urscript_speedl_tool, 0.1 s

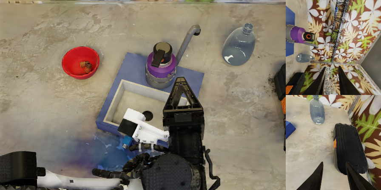R 355 576 240, 18 64 75, 97 -22 -4, 52. L 72 439 255, 0 -9 100, -17 -98 -9, 30. Camera 696, 0 88 48, 100 0 0

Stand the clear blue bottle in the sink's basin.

speedl(in_tool([0.153, -0.050, 0.078, 0.15, -0.11, 0.06]), a=5) # right
rq_move(121) # right
speedl(in_tool([0.000, 0.000, 0.000, 0.00, 0.00, 0.00]), a=5) # left
rq_move(173) # left
